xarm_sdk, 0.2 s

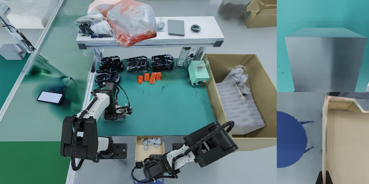R -64 -6 -58, 7 32 -94, 100 1 8, 2. L 189 207 56, -1 -2 -100, -100 0 1, 44. Camera -119 50 844, 51 1 -86, 0 -100 -2
right.set_servo_cartesian([-63.6, -5.9, -57.8, 175.3, -18.8, 92.0])
right.set_gripper_position(17)
left.set_servo_cartesian([188.5, 206.9, 55.6, 179.2, -1.0, -90.0])
left.set_gripper_position(402)

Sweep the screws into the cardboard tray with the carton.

right.set_servo_cartesian([-89.9, -4.8, -54.6, 175.4, -18.5, 92.1])
right.set_gripper_position(0)
left.set_servo_cartesian([189.2, 206.8, 31.5, 179.6, -1.0, -89.8])
left.set_gripper_position(366)
